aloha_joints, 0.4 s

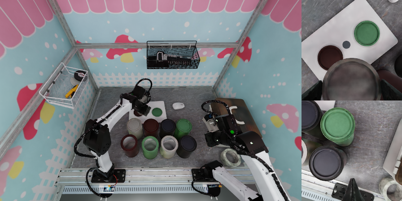R joints 18 46 68 -83 0 0, 152 -253 237, 45 15 -88, 31 -95 0, 0. L joints -27 102 90 -51 3 6, 387 101 153, 37 -24 -90, -55 -83 0, 87. Camera -115 47 878, 63 0 -78, -1 -100 0
[-0.470, 1.785, 1.565, -0.889, 0.047, 0.111, 0.88, 0.315, 0.802, 1.185, -1.449, -0.005, 0.000, 0.00]

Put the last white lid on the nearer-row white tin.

[-0.615, 1.678, 1.651, -1.115, 0.031, 0.124, 0.84, 0.315, 0.814, 1.200, -1.444, 0.004, 0.009, 0.00]
